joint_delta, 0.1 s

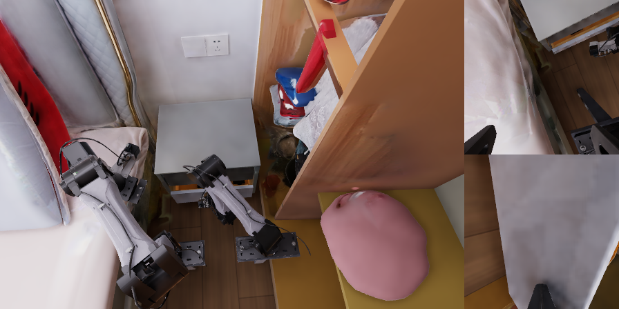R joints 40 159 35 68 26 -61, 273 -23 -210, 65 -3 -76, 76 5 65, 0. L joints 35 63 69 -79 12 59, 185 255 207, 33 0 -94, -40 -91 -14, 91. Camera -111 -44 903, 47 -2 -88, -8 -100 -2

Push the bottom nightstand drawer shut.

R479516530574511468500 L500500500500500500501
